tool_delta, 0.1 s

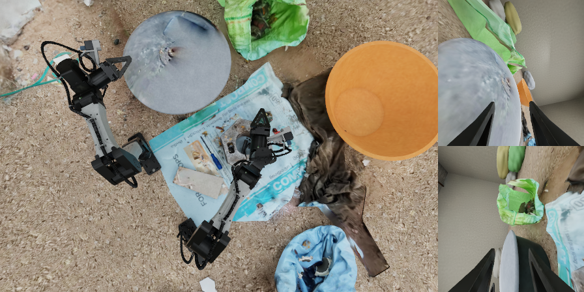R 156 848 215, 14 7 99, 17 98 -10, 52. L -321 805 399, 78 10 62, 35 -88 -31, 54. Camera 1121, 0 99 12, 100 0 0

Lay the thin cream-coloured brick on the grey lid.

R541528468486511507501 L469524508504496515504
